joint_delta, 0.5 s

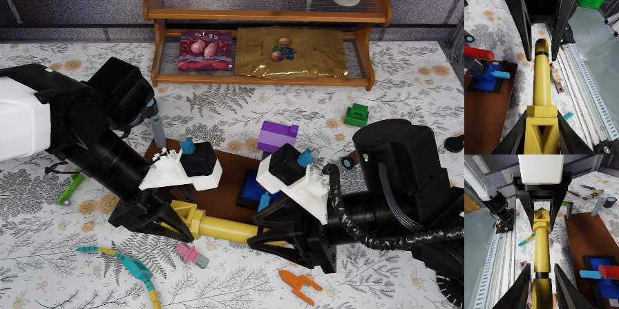R joints 37 61 31 -9 -40 -14, 172 -42 149, 10 87 -49, 95 -23 -21, 36. L joints -30 90 64 -57 46 65, 191 54 134, -29 -66 -69, -96 22 19, 38. Camera -30 4 590, 59 -2 -81, -2 -100 1

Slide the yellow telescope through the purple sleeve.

R388432548275406421496 L501504503499514502462
